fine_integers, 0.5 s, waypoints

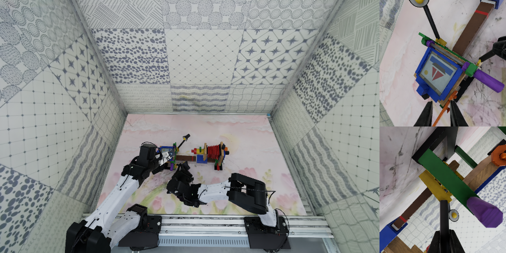R 265 116 96, 94 16 -30, 11 70 71, 10. L 283 222 151, 62 -21 -75, -74 -47 -48, 22. Camera -95 65 906, 62 1 -78, 1 -100 0
26476,11570,9589,6350,18261,6828,980,28261,22170,15080,-23413,15166,-10182,2239

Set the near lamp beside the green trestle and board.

26566,12398,9736,5620,18557,5815,0,28245,22171,15079,-23407,15163,-10197,2228
